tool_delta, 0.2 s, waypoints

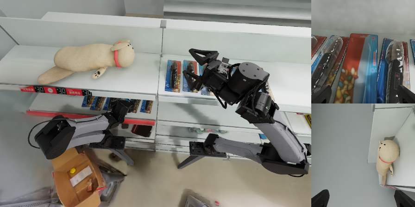R 122 337 364, -64 0 77, -4 100 -3, 91. L -203 766 466, -6 46 88, 100 3 6, 89. Camera 842, 1 86 51, 100 -1 0

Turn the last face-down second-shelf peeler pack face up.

R500500499499499499501 L499487503505502498499
